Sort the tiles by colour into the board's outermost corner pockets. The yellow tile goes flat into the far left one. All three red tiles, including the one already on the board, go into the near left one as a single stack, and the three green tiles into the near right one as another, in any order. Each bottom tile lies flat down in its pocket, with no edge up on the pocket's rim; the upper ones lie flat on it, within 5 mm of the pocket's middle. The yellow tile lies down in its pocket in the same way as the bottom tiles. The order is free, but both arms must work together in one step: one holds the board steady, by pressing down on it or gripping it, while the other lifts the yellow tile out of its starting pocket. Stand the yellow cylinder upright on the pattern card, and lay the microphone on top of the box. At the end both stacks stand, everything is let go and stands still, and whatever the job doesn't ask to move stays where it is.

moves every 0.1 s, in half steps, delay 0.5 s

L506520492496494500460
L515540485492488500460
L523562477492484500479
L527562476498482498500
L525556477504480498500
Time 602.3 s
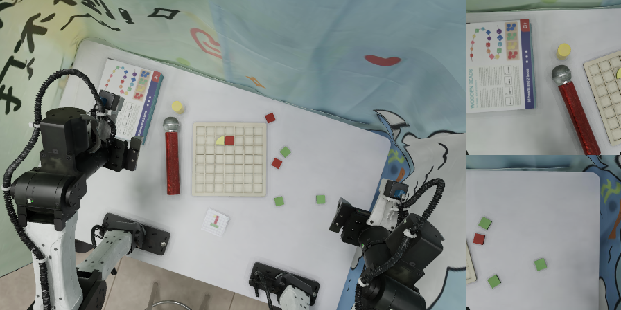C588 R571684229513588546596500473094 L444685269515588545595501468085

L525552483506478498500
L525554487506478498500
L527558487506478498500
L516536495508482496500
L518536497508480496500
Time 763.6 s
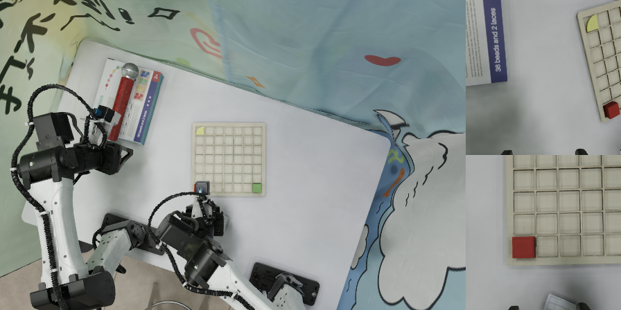C588 R484733225500589546600500500035 L436719261540590520590466471039

done
